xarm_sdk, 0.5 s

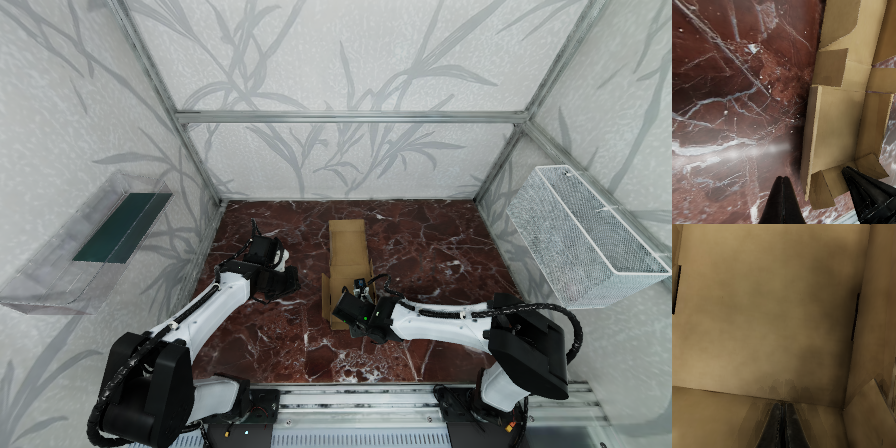R 209 -23 33, 38 5 -92, 17 -99 2, 0. L 284 174 103, 27 -45 -85, 12 -86 50, 0. Camera -49 60 798, 64 0 -77, -1 -100 0
right.set_servo_cartesian([208.8, -23.0, 32.7, 179.0, -22.5, 10.0])
right.set_gripper_position(0)
left.set_servo_cartesian([284.3, 173.6, 102.7, 149.7, -10.4, 13.9])
left.set_gripper_position(0)

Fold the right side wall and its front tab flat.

right.set_servo_cartesian([197.5, -21.7, 41.9, 179.8, -29.5, 7.6])
left.set_servo_cartesian([301.1, 99.5, 99.6, 153.8, -10.7, 10.8])
